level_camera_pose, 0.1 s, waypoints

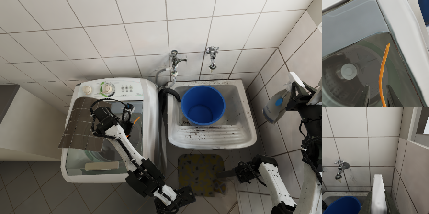R 439 488 310, 2 0 100, 100 0 -2, 18. L -246 755 284, 13 90 41, 92 5 -39, 25. Camera 1217, -9 89 45, 100 10 0
R610622328502500600600500498018 L439689321513590541592505461025

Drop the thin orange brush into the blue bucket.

R610622328503501600600500497001 L437692319514591539591504460025
